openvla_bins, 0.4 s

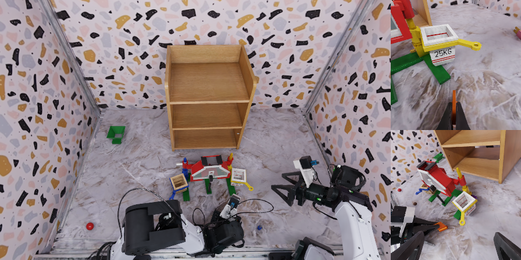R 294 179 765, -75 -17 64, 66 -28 70, 86. L 142 295 846, 44 -36 82, 88 37 -31, 3. Camera 883, 2 -64 -77

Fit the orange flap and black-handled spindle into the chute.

128 128 128 128 128 128 244 128 127 128 128 128 127 70
